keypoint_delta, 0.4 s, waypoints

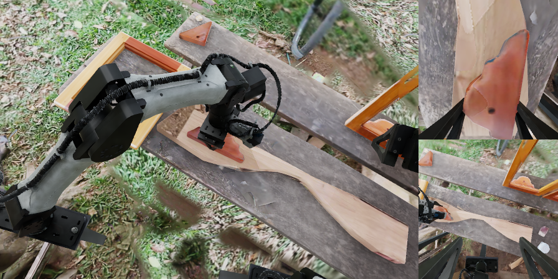R 428 397 180, 11 86 49, 97 1 -23, 94. L 137 665 306, 14 99 -8, -44 -2 -90, 71. Camera 712, 15 90 40, 99 -17 0

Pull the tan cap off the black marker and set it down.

L500500500493502482510500523
